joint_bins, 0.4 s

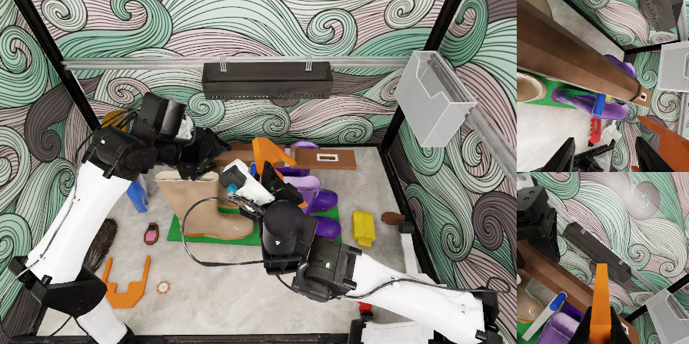R joints 69 69 74 -4 62 -41, 245 -63 451, 99 12 2, 8 -77 63, 14. L joints -35 99 128 -71 12 -63, 332 39 396, 50 -58 -65, 18 -66 73, 57. Camera -127 -56 888, 64 1 -77, 0 -100 -1

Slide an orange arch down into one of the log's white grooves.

99 139 143 134 111 149 0 128 128 128 127 128 128 155
